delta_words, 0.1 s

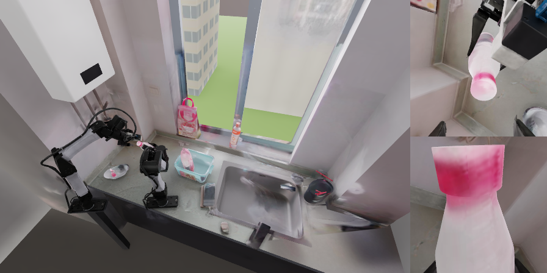R -409 985 906, -77 4 64, 54 -50 68, 58. L -463 859 852, 31 83 46, -6 50 -86, 56. Camera 1165, 0 70 72, 100 0 0

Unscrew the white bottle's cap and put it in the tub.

R up 6 away 3 tipaway 1 close 41 L right 3 down 12 away 4 tipnear 1 open 1
